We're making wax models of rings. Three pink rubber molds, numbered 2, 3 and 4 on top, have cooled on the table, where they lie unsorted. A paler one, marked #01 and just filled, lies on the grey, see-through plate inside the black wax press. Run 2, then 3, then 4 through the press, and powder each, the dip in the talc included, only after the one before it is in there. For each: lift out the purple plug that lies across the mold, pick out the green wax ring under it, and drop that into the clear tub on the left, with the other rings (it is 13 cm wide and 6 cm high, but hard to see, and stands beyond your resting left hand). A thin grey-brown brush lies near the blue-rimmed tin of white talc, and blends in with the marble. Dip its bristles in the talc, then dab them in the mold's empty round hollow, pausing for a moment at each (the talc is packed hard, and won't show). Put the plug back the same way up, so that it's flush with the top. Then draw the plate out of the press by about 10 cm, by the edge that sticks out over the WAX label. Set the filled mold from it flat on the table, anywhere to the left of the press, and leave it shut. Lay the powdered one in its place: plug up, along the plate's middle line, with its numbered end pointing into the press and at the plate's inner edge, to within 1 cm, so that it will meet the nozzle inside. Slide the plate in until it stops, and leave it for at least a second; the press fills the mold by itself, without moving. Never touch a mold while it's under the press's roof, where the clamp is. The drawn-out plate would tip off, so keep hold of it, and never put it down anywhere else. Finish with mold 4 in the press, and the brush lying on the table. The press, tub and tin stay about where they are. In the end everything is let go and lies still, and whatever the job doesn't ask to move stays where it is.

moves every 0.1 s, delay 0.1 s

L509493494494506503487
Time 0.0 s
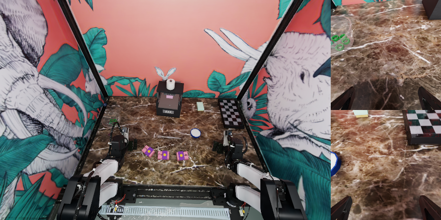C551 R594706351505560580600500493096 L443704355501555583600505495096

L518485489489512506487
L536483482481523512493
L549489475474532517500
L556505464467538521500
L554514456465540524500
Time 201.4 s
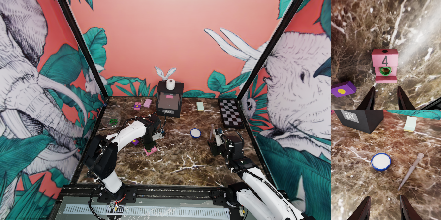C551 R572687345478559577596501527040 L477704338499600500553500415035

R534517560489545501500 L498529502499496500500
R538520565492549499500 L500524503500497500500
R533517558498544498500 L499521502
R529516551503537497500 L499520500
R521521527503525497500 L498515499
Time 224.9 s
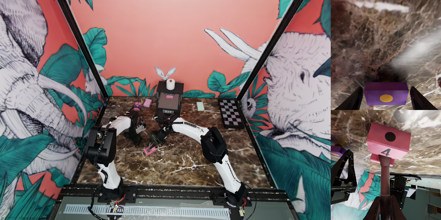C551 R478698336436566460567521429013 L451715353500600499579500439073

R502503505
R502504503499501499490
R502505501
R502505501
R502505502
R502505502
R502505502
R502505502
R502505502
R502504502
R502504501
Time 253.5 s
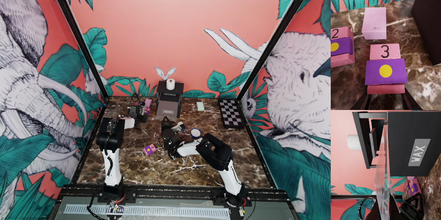C551 R504680381493501600501600499008 L462715409521567571596499473046

L501512505505501499490
L500510503503501499490
L499509500500500500490
L498508499498498501490
L498508499
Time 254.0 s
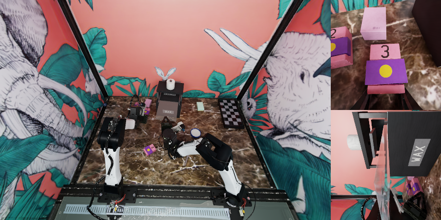C551 R504680381493501600501600499008 L462716410521564574596500472046

L499508499
L499508499
L499508499
L498508499
L499508499
L499507499
L499508499
L498508499
L498508499
L499508499
L499508499
L499507499
L500504499499500500524
L501500500500501500524
L500483490499502500522
L498465481498503500500
L499455463497507501500
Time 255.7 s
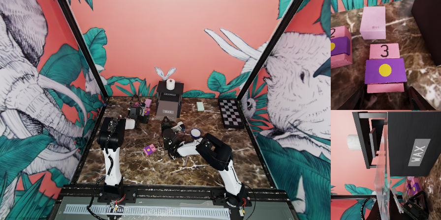C551 R504680381493501600501600499008 L462715409521566572596500472069

L501450451498511501500
L505469431496518502500
L509490417493524502500
L511505407492528502500
L513507405493529500500
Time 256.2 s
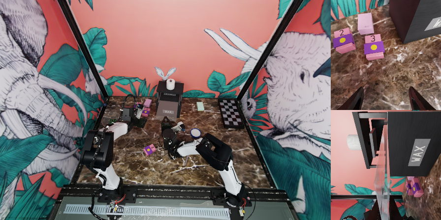C551 R504680381493501600501600499008 L462699386531568566590501457069

L515502406496530498500
L516498407497530496500
L517497408499529494500
L517498406499529492500
L516504415500525491500
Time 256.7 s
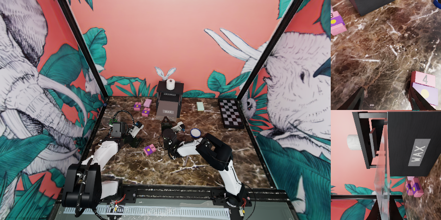C551 R504680381493501600501600499008 L464698351550570551572499431069

L515509425500522491500
L513518451500516493500
L511523472500511494500
L508517487500507495500
L506508495501504496500
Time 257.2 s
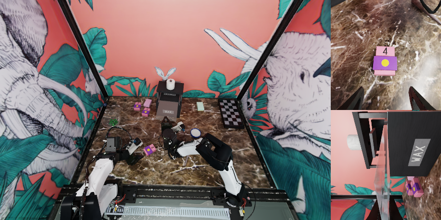C551 R504680381493501600501600499008 L466703329563566540558495418069

L503498503503502498500
L501497507503501500500
L501498505
L501498504
L501497504
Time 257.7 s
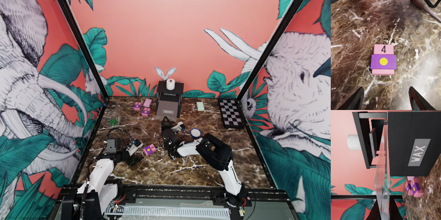C551 R504680381493501600501600499008 L466704329564566540557495418069

L501497504
L501497504
L500497504
L501497504
L501497504
L501497504
L501497504
L501497504
L501497504
L501497504
L503504506
L506511508
L508515512503500500500
L510518512503500500500
L509517513503499500500
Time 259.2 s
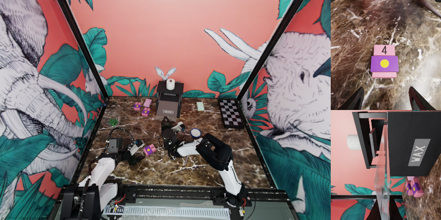C551 R504680381493501600501600499008 L467708331564566540555497417069

L508517513503498499500
L507516510503498499500
L506515508502498499500
L504508506
L503503504
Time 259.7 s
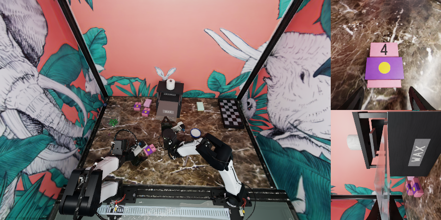C551 R504680381493501600501600499008 L470715333563567540555498417069

L502499503
L501499502
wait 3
L502499501
hold
hold
